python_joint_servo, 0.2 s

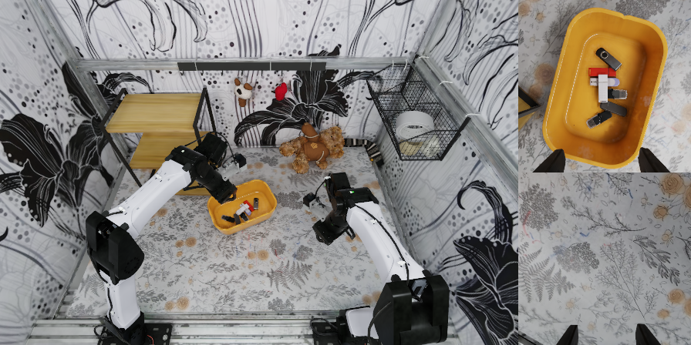R joints 8 79 65 -67 -5 -29, 254 -254 132, 15 12 -98, 61 -80 -1, 44. L joints -29 112 111 -66 9 18, 382 48 183, 25 -30 -92, -78 -63 0, 59. Camera -111 -72 883, 63 2 -78, 0 -100 -3
right.servo_j([0.134, 1.383, 1.140, -1.163, -0.094, -0.514])
right.gripper.move(0.044)
left.servo_j([-0.507, 1.963, 1.934, -1.151, 0.164, 0.317])
left.gripper.move(0.059)

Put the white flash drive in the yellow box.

left.servo_j([-0.511, 1.965, 1.924, -1.166, 0.158, 0.324])
left.gripper.move(0.060)
